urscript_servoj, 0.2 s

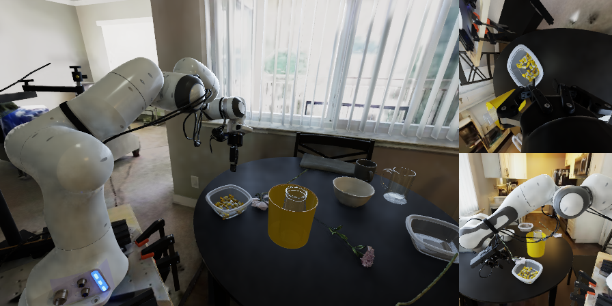R joints 25 61 4 -58 -14 87 75, 580 237 121, -38 -42 -83, 56 61 -56, 50. Camera 59 -512 608, 51 76 -40, 83 -56 0
servoj([0.4377, 1.0704, 0.0627, -1.0166, -0.2505, 1.5209, 1.3061])
rq_move(110)

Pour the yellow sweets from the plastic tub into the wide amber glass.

servoj([0.4237, 1.0361, 0.0630, -1.1493, -0.2567, 1.6185, 1.3190])
rq_move(111)
